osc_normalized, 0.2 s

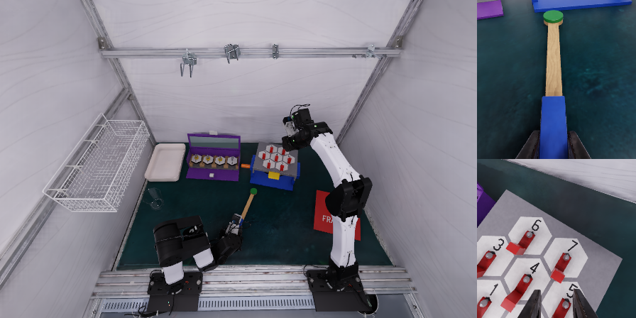R 512 -174 242, 54 16 -83, 29 -96 0, 28. L 214 64 16, 80 -38 -47, -43 -90 0, 21. Camera -133 64 887, 66 -1 -75, -2 -100 0

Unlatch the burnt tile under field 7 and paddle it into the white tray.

[0.000, 0.000, 0.000, 0.000, 0.000, 0.000, 0.38, -0.004, 0.005, 0.062, -0.038, -0.019, -0.003, 0.80]
